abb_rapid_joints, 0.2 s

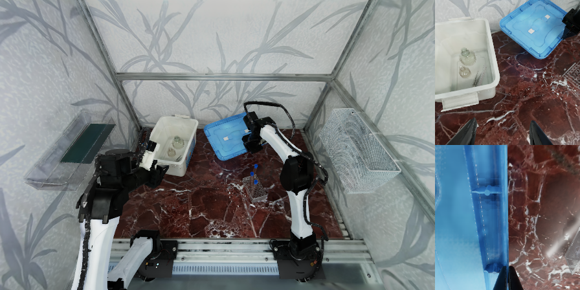R joints 21 127 122 -71 -1 84, 449 -132 133, 19 10 -98, -88 -43 -21, 2. L joints -3 46 74 -64 17 12, 210 241 344, 76 -33 -56, -40 -91 -1, 50. Camera -144 33 884, 64 0 -77, 0 -100 0
T_ROB_R: MoveAbsJ [21.1,126.9,121.5,-71.4,-0.8,84.4], vmax, fine, tool0;
T_ROB_R: g_MoveTo 2.4;
T_ROB_L: MoveAbsJ [-3.0,45.7,74.2,-63.6,17.1,11.5], vmax, fine, tool0;
T_ROB_L: g_MoveTo 49.8;

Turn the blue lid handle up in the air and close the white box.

T_ROB_R: MoveAbsJ [20.6,115.3,112.2,-63.3,1.1,78.4], vmax, fine, tool0;
T_ROB_R: g_MoveTo 0.0;
T_ROB_L: MoveAbsJ [-12.7,49.1,83.7,-59.0,10.3,-0.2], vmax, fine, tool0;
T_ROB_L: g_MoveTo 50.0;
